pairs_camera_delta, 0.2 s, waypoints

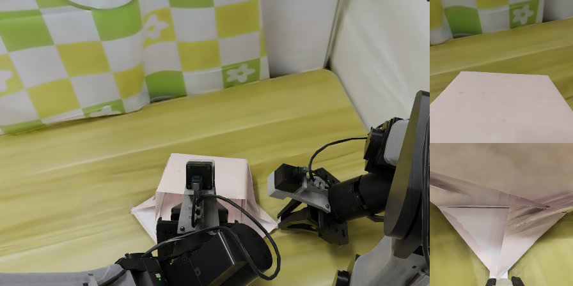R 112 121 778, -73 35 59, 8 -81 58, 12. L -18 85 698, 4 -50 87, 100 3 -3, 24. Camera 726, 0 -57 -82

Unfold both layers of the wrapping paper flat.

R: position x=+0 y=+0 z=+0 rotation rx=-0.2 ry=+0.1 rz=+0.1 grip=-12 | L: position x=+0 y=-16 z=+1 rotation rx=-7.0 ry=+0.5 rz=+2.5 grip=-1
